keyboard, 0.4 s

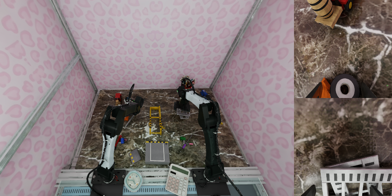R 270 857 592, 2 100 8, 98 0 -19, 79. L -186 853 582, -53 74 41, 81 30 50, 56. Camera 876, -1 76 65, 100 2 0

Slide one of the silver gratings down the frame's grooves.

R> d1 x35 L> a1 w1 x1
